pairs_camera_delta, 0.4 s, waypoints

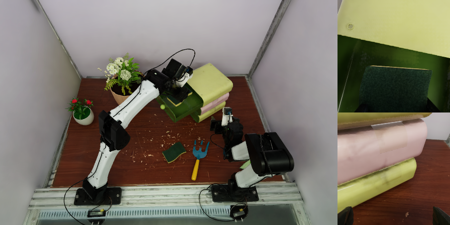R 278 28 974, -1 -60 80, 100 -5 -2, 89. L 61 -94 896, 40 10 91, 72 58 -38, 53. Camera 920, -1 -56 -83

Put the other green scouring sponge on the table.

R: position x=+0 y=+0 z=+0 | L: position x=+0 y=-8 z=-26 rotation rx=+2.1 ry=+1.6 rz=-1.1 grip=-10
